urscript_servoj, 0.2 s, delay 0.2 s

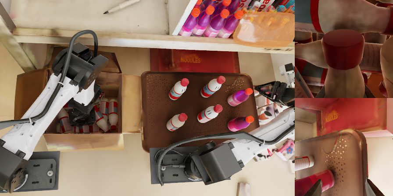R joints -66 172 136 -81 -37 -63, 266 -572 370, 42 58 -70, -5 -76 -65, 59. L joints -31 184 77 10 2 -39, 205 100 102, -11 4 -99, 12 -99 -5, 40. Camera -4 12 1184, 28 -17 -95, -5 -99 16
servoj([-1.1481, 3.0024, 2.3690, -1.4133, -0.6513, -1.1019]) # right
rq_move(92) # right
servoj([-0.5474, 3.2139, 1.3453, 0.1786, 0.0330, -0.6754]) # left
rq_move(144) # left

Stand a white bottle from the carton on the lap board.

servoj([-0.5603, 3.0847, 1.2206, 0.1841, 0.0539, -0.7879]) # left
rq_move(255) # left
